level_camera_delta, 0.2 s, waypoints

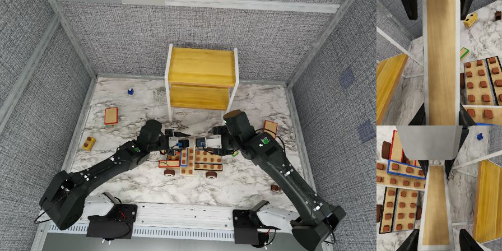R 102 720 336, -47 77 42, -6 -51 86, 46. L 16 782 359, 87 38 29, 7 50 -86, 31. Camera 981, 2 88 48, 100 -2 0

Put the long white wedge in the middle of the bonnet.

R503502497499500499499 L500500500500500500469
